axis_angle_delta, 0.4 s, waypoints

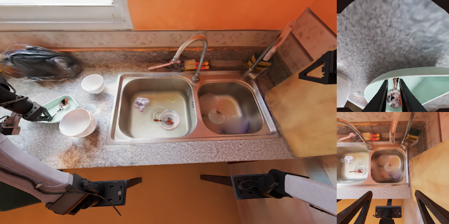R 273 -353 515, 50 0 -87, 0 -100 0, 92. L 306 589 222, -4 -10 -99, 49 86 -10, 25. Camera 62 56 748, 44 -4 -90, -4 -100 2

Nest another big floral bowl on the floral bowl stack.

right position: 0.0 0.0 0.0
left position: -1.7 -1.2 9.0; rotation: 0.13 0.23 0.97 12.2; gripper: 3.4
